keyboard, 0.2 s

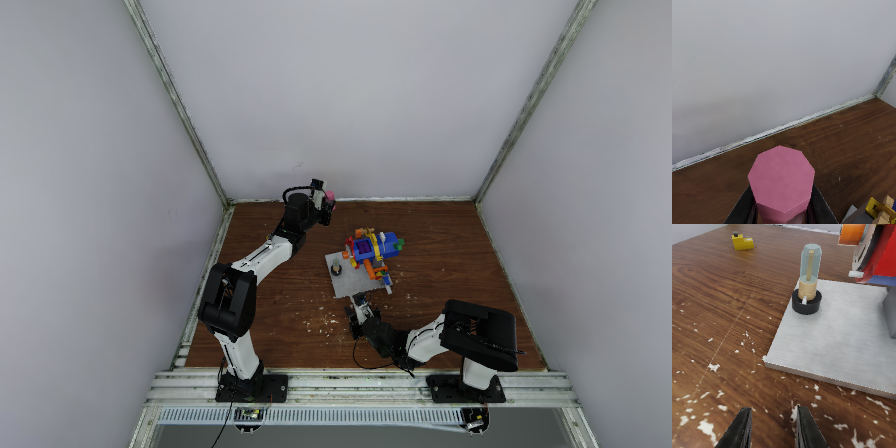R 37 856 352, -47 40 79, 87 5 50, 32. L -37 656 648, 50 24 83, 87 -6 -50, 33. Camera 910, -1 77 64, 100 2 0

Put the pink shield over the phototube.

R> x1 L> d6 f3 s17 x15
